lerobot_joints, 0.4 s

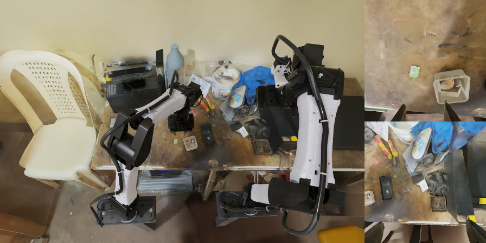R joints -14 77 99 -85 -5 -11, 269 -282 308, 47 -2 -88, -3 -100 1, 92. L joints -36 114 92 -72 1 -37, 291 17 80, -5 3 -100, 2 -100 -3, 39. Camera -127 27 845, 53 -2 -85, -5 -100 0
{"right_j1.pos": -14.3, "right_j2.pos": 76.7, "right_j3.pos": 99.0, "right_j4.pos": -85.1, "right_j5.pos": -5.0, "right_j6.pos": -11.3, "right_grip.pos": 100, "left_j1.pos": -36.4, "left_j2.pos": 113.9, "left_j3.pos": 91.7, "left_j4.pos": -71.5, "left_j5.pos": 0.6, "left_j6.pos": -37.0, "left_grip.pos": 43}

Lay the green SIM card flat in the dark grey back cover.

{"right_j1.pos": -14.3, "right_j2.pos": 76.7, "right_j3.pos": 99.0, "right_j4.pos": -85.1, "right_j5.pos": -5.0, "right_j6.pos": -11.3, "right_grip.pos": 100, "left_j1.pos": -33.1, "left_j2.pos": 109.4, "left_j3.pos": 83.1, "left_j4.pos": -65.2, "left_j5.pos": 0.6, "left_j6.pos": -25.9, "left_grip.pos": 43}
